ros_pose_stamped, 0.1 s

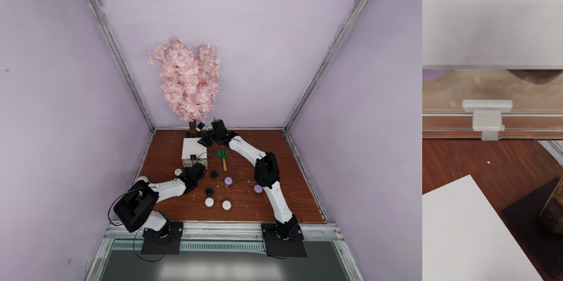R 478 127 182, 38 73 -57, 89 -46 0, 47. L 324 164 80, 80 5 -60, 6 -100 -1, 62. Camera -116 50 876, 64 2 -77, 1 -100 -1
right_pose: {position: {x: 0.4781, y: 0.1273, z: 0.1822}, orientation: {x: -0.756, y: -0.459, z: -0.399, w: 0.240}}
right_gripper: {position: 0.0471}
left_pose: {position: {x: 0.3242, y: 0.1640, z: 0.0800}, orientation: {x: -0.895, y: -0.023, z: -0.446, w: 0.018}}
left_gripper: {position: 0.0617}

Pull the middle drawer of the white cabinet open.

right_pose: {position: {x: 0.4780, y: 0.1346, z: 0.1636}, orientation: {x: -0.757, y: -0.462, z: -0.395, w: 0.238}}
right_gripper: {position: 0.0463}
left_pose: {position: {x: 0.3350, y: 0.1644, z: 0.0780}, orientation: {x: -0.890, y: -0.028, z: -0.456, w: 0.012}}
left_gripper: {position: 0.0623}
